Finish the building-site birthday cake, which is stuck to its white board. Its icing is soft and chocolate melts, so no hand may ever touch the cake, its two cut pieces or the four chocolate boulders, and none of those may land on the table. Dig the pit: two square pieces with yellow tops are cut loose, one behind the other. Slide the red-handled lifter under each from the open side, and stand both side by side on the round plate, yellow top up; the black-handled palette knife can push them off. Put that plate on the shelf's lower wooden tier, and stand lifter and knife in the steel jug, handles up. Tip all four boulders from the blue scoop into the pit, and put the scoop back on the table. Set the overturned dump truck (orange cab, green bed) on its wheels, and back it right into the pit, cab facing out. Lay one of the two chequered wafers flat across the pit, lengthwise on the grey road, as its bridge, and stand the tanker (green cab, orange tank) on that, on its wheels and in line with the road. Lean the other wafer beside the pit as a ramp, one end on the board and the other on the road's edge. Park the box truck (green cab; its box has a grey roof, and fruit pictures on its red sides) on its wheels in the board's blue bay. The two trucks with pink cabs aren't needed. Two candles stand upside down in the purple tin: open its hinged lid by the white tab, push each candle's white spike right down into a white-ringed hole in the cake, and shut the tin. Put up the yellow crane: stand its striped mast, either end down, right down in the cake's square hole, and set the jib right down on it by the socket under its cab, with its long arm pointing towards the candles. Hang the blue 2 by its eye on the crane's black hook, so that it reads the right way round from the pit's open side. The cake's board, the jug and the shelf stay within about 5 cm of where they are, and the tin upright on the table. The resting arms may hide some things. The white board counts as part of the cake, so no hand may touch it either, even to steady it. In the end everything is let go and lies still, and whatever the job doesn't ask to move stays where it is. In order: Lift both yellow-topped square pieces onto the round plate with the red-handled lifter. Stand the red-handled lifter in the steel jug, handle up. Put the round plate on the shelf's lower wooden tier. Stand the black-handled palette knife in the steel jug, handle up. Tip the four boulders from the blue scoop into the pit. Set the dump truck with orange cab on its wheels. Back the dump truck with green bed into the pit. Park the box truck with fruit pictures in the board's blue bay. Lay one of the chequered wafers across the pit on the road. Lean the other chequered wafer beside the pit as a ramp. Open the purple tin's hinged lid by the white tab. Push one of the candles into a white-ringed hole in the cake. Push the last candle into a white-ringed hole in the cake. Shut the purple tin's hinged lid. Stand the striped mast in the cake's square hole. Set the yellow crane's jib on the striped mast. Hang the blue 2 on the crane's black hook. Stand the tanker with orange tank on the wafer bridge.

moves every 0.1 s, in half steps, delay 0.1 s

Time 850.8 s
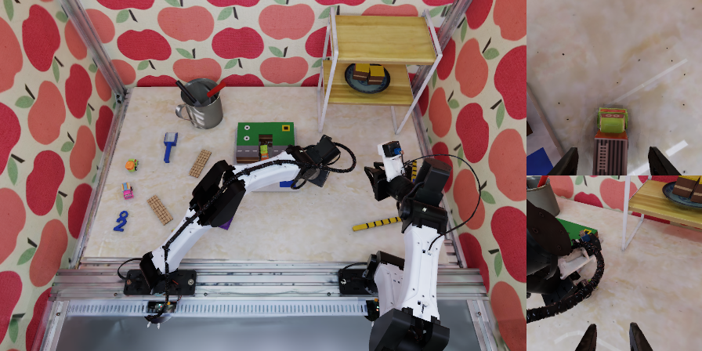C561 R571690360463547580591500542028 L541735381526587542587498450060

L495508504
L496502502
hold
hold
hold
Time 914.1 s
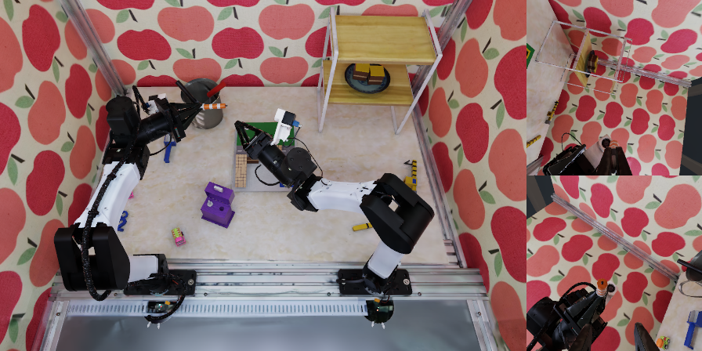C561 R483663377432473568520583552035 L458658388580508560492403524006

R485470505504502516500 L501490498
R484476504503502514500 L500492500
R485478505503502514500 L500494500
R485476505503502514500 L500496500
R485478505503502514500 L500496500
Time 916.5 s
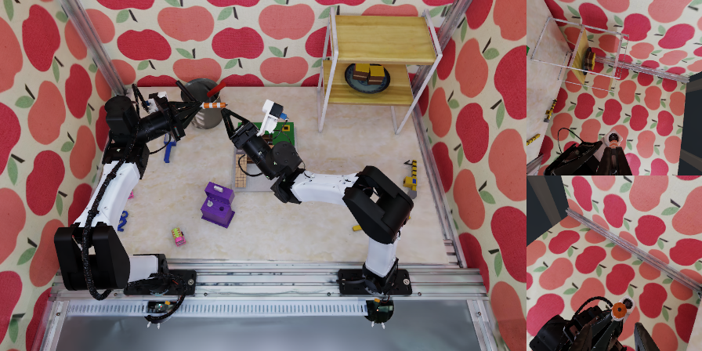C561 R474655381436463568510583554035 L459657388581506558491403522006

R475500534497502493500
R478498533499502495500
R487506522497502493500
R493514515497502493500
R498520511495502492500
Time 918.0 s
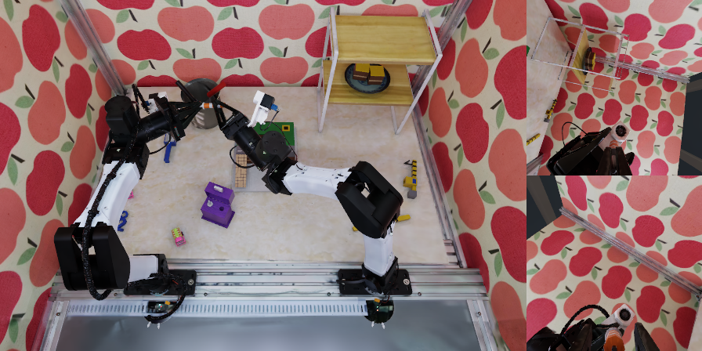C561 R469654386436466569513584553035 L459657388581506558491403522006

hold
R500500500500500500465
R500500500500500500465
R501500498500500500486
R499500497500500500489
R499500497500500500489
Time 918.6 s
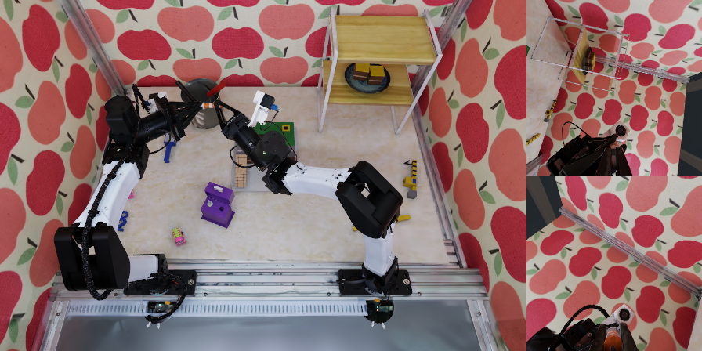C561 R469654387436466569513584553012 L459657388581506558491403522006

R501500498500500500489
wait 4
L500500500500500500522
L500500500500500500522
L500500500500500500516
hold
hold
hold
L490504482497504501500
L479508462496510500500
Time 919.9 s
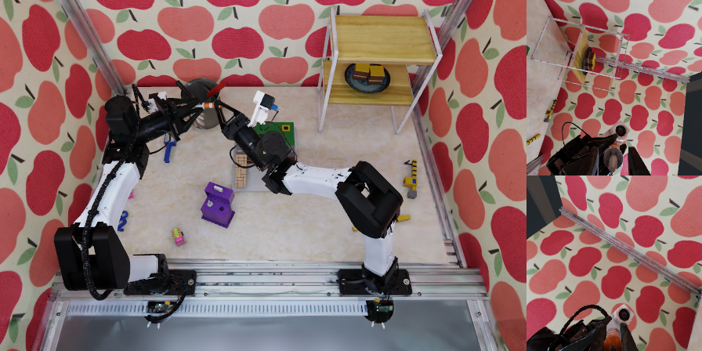C561 R469655387436466569513584553012 L459657388581506558491403522026

R498520508498498485490 L454504449499508502500
R496540519497496470490 L439508442503508502500
R497536517496496472490 L459520456499508502500
R499534518497496470490 L469538474505508508500
R497530512499494471490 L472548488511506513500
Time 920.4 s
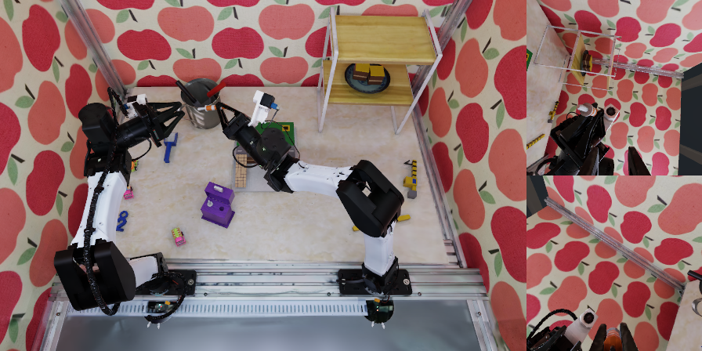C561 R470660390434474571522583551012 L448653381580504560494401515026

R498530511500492469490 L484566504521508520500
R501526514501492468490 L498576515529510525500
R507530523500492461490 L515584525536514529500
R510534530500494453490 L520588533540514534500
R515534537502494450490 L524584533545516534500
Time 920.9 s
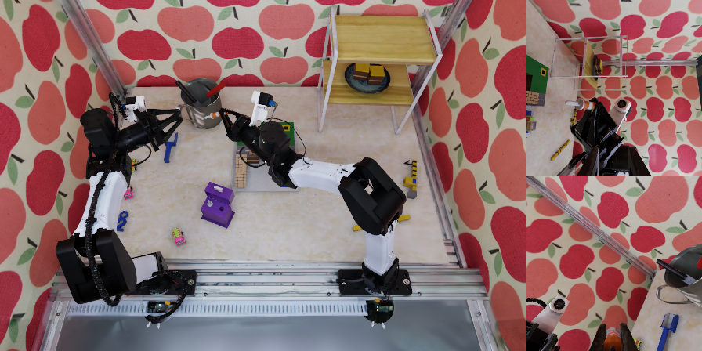C561 R471672394429493570540578548012 L446662383581506558507400500026

R516528540502494450490 L524580533547514535500
R513530541502494447490 L522584534547512535500
R513540541500494446490 L521584531547512535500
R511552539499494443490 L520586533547510535500
R512570542496492441490 L520586533547510535500
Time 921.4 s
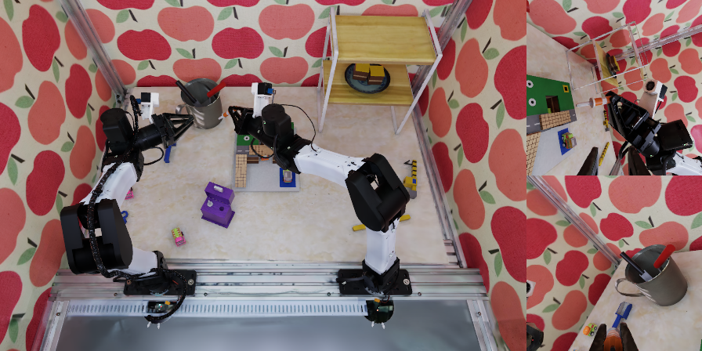C561 R475679403431515571563561548012 L450675389584508553527408473026

R514580543492494439490 L522588534547510535500
R517578545492494439490 L520588533547510535500
R519572542494494440490 L520586533547510535500
R521566543494494440490 L519582535547510535500
R525568543494496440490 L520578536547510535500
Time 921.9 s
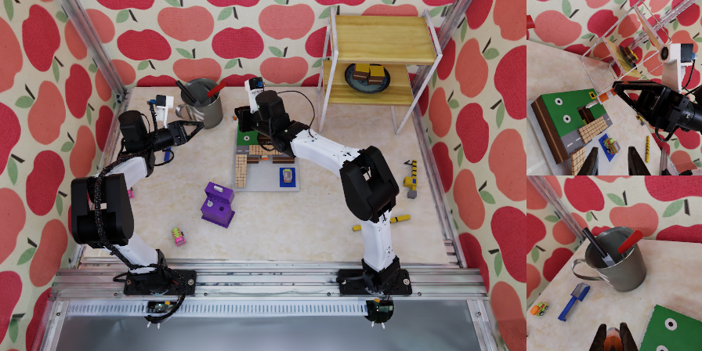C561 R478692412439541568579537549012 L454690396585513550542425449026

R527568544494498440490 L521574538548510536500
R525560548498500445490 L520570540550510537500
R519550554500500449490 L520572540548510536500
R514552546501500459490 L521574538548512536500
R512556538499502467490 L520578536547512535500
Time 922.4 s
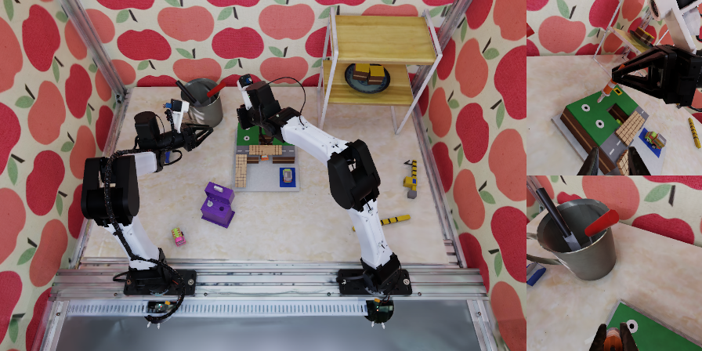C561 R480702421454558567586510550012 L457703403585518549551452429026

R514558520497502477490 L520580536547512535500
R511550513497502486490 L520576533544510531500
R508528510499502495490 L516560524532508524500
R506514509 L515552518528508519500
R506510509 L512546514525508517500
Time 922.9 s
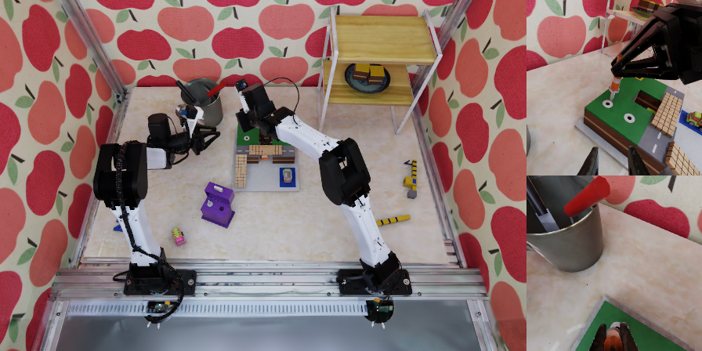C561 R481710424461564566586500551012 L461715409584523549553480418026

R505512508 L512546514521506515500
R505510508 L513550510515506514500
R505510508 L513542506510506511500
R503510507 L511538504508504507500
R501510505 L511538502506504506500
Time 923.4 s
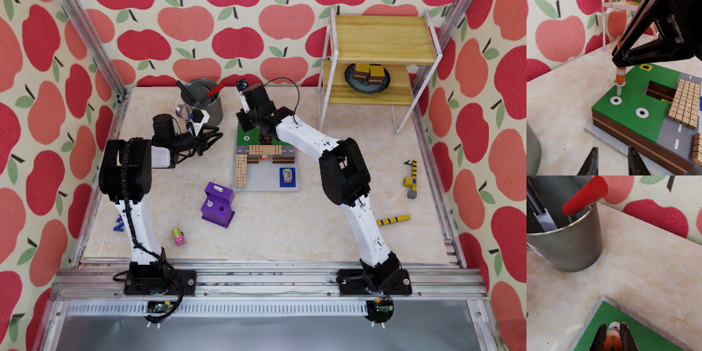C561 R482711424461564566586500551012 L462719412584524549552495415026

R500506504 L512542500501504505500
L513542501501506505500
R497494501 L513538501501504505500
R499494502 L510536499
R499494502 L508534495
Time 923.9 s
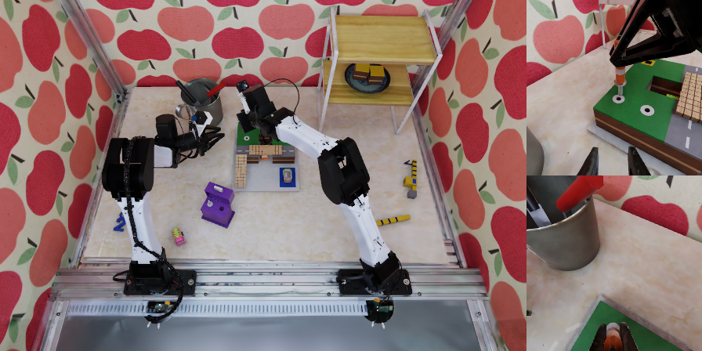C561 R482712425462565566586500550012 L463722413583525549550502414026

R500494500 L506530494496502500500
R498496499 L506530494494502499500
R498496499 L506530494494502499500
R500496500 L506524494494502499500
R500496500 L506512494
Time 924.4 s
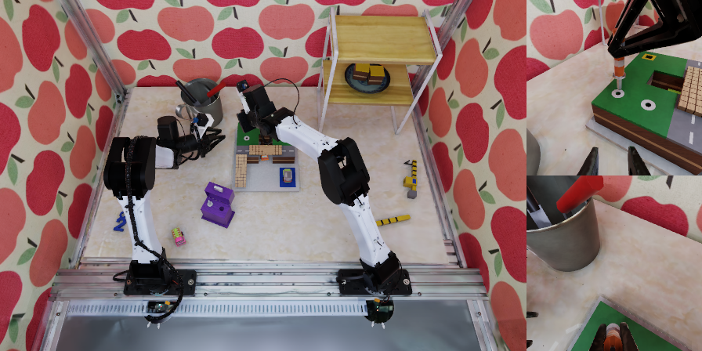C561 R482712425462564566587500550012 L463725413583526549550501414026

L502502497
R500496500 L502500497
hold
L500502496
L500502496
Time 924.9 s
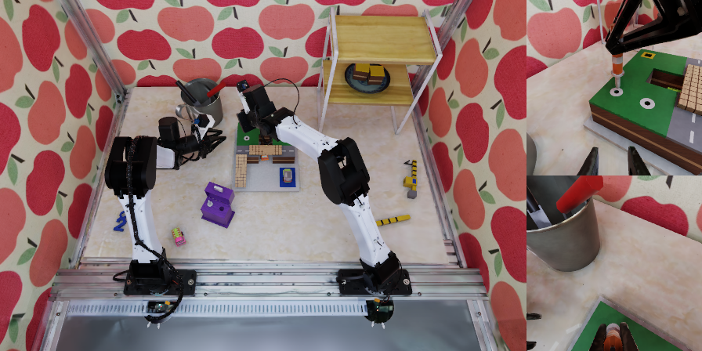C561 R482712425462564566587500550012 L464726413584526548550501413026

L500502496
L500502496
L500504496
L500502496
L500502496
L500502496
L500502496
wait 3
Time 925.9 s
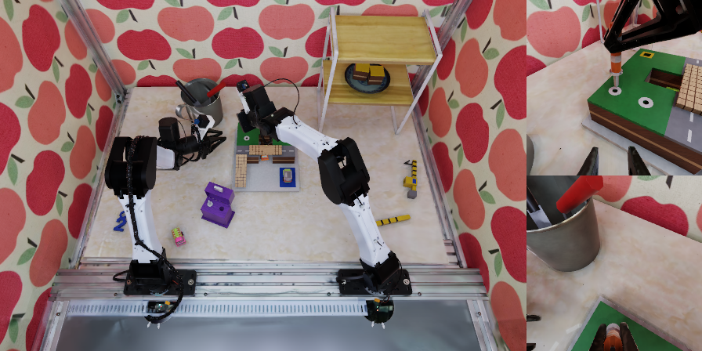C561 R482712425462564566587500550012 L464726412584526548550500413026

hold
R497502501
R496508500
R496514500
R496514500
R497522498
R498528496
R498530496
R499528495
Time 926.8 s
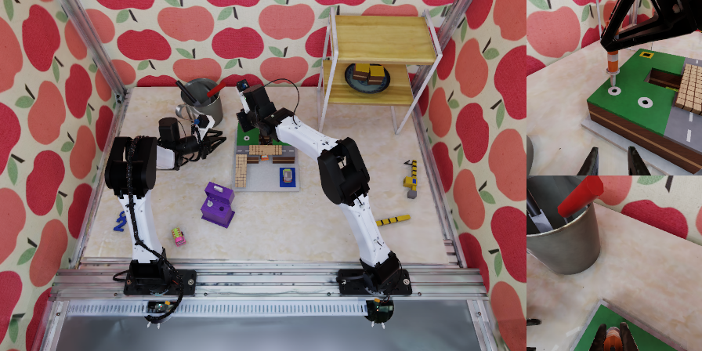C561 R482712425461563567587500550012 L464726412584526548550500413026

R498524496
R499524495
R499524495
R499524495
R499522495
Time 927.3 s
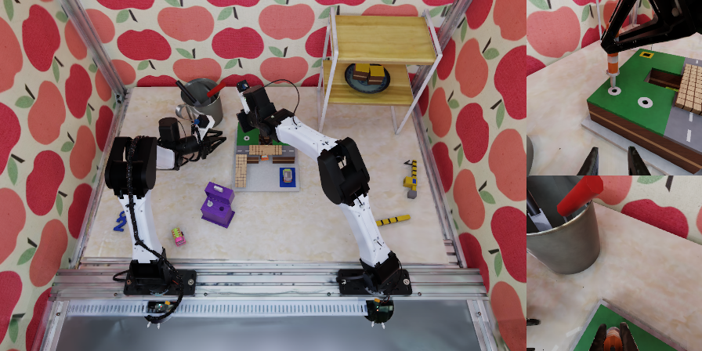C561 R482712425461563567587500550012 L464726412584526548550500413026

R499518497
R498516499
R500512500
R500508500
hold
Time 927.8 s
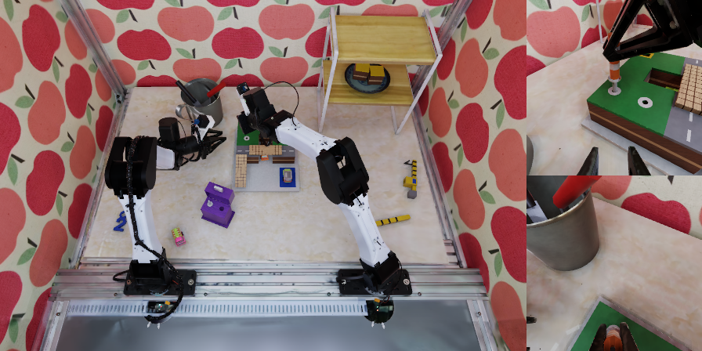C561 R482715425462564567587500550012 L464726412584526548550500413026

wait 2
R499506502
R496512502502500501490
R496512502
R497516501
R498516499
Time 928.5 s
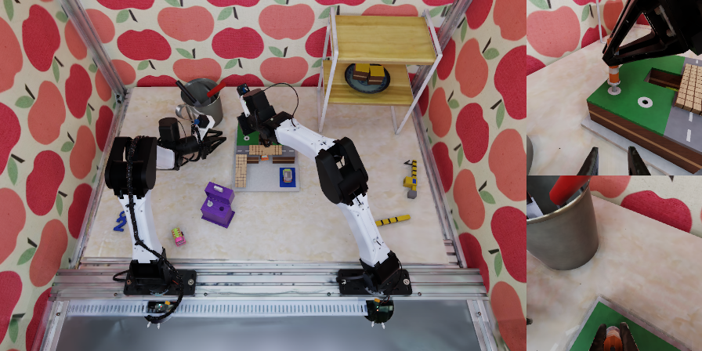C561 R482717425462564567587500550012 L464726412584526548550500413026

R498514499
R498516499
R497516501500500500490
R497512501
R496508500
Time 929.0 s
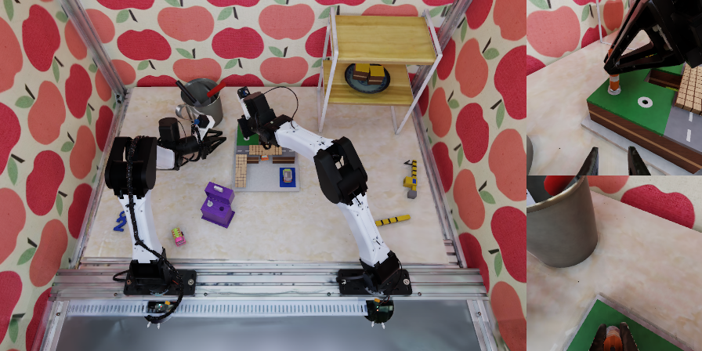C561 R482720425462564567587500549012 L464726412584526548550500413026

hold
hold
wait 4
R498502499498498499517 L490502473489496507500
R498502499498498499517 L482504445478490513500
R498502499498498499514 L482500445480488514500
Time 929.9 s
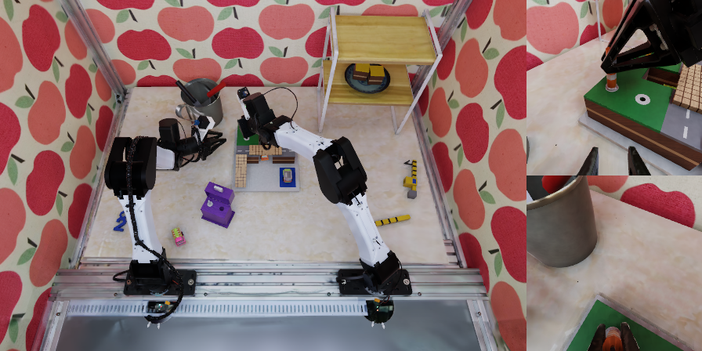C561 R482721425462564567587500549020 L464728409584529547550496413026

R502486492 L481478446485488517500
R507468485499500502500 L478472444487488518500
R511460478 L476474427483486520500
R511458478 L479482445488488516500
R512438472499500506500 L479484445487490518500
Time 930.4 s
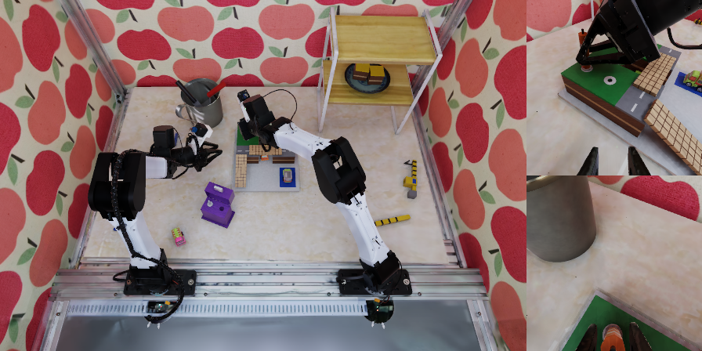C561 R483724424463566565587500549027 L461722395579540547554491417026

R510412471502500513500 L480488441484490518500
R511394467504500516500 L477482423480488521500
R506400471504500516500 L481482439485490517500
R505406468501500522500 L480480441485490517500
R508418463497502528500 L477486434482488517500
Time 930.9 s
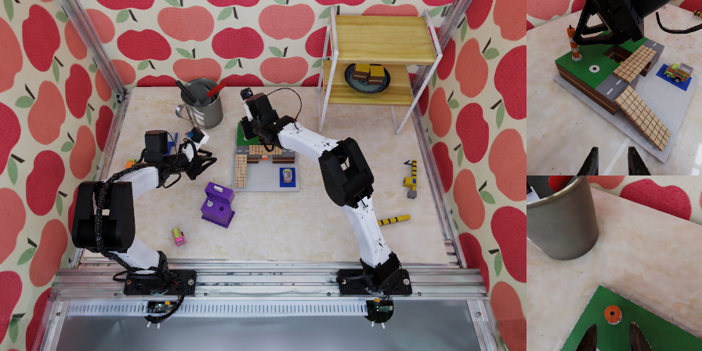C561 R484716421462565566588503548027 L459715383573549548559490420026

R514422454493502531500 L475482422480488521500
R511422467497502528500 L479484438485490517500
R508410467500504535500 L478482440484488518500
R509408461500504539500 L477488434480486521500
R515412453496504542500 L473478428482484522500
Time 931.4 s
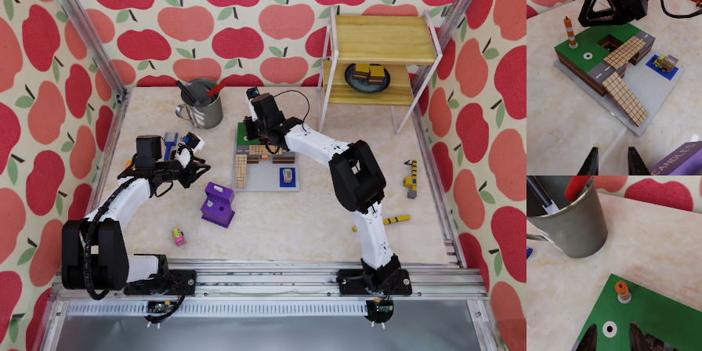C561 R486711414456564563588517544027 L455708372566557548565490424026

R517400445494506548500 L474476426483480527500
R522392441493508554500 L473484428479474531500
R526390434491510558509 L482502433474470536500
R526388434490510559509 L484512441473466537500
R526390434489510561505 L488522446472466539500
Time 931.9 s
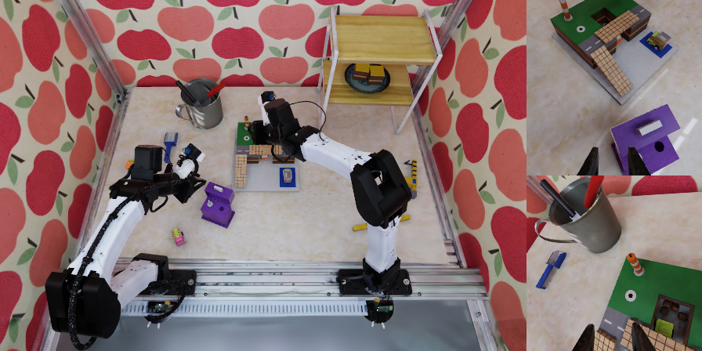C561 R490703403447559561584538537031 L454704358554569548571493430026

R526396434487510560500 L487522452473464537500
R526402429485510559500 L494512464479470531500
R525402428487510560500 L499504471487476525500
R527406428487510560500 L495496490494482517500
R527406428487510560500 L489494503497484512500
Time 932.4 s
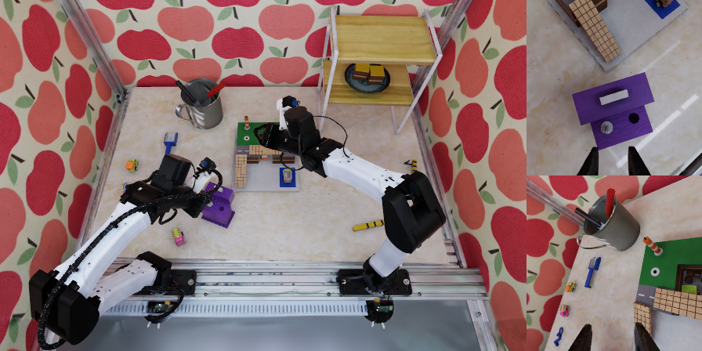C561 R496689388435546560569569522035 L458709345535585539578497437026

R528408430486510557500 L485490514502486508500
R529408429486510557500 L488488516503490507500
R528414426486510557500 L491486515504492505500
R527422425487510553500 L492486514504494505500
R520440447491506541500 L494488513505494503500
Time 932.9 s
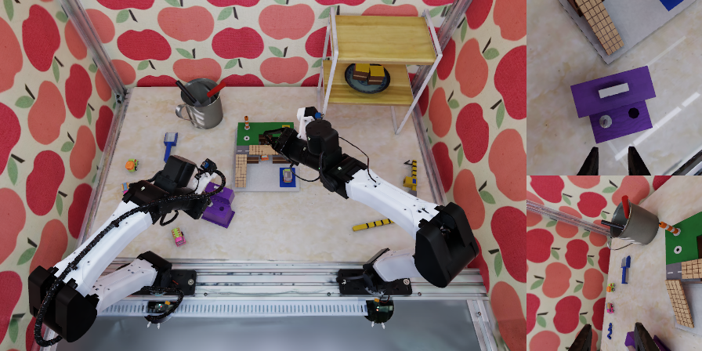C561 R502677375428531563545589508035 L457709345531587538580498440026

R519446458493506535500 L495492509
R519454465493508531500 L498498503
R519458460495506527500
R520456463499506525500
R519462476502506520500
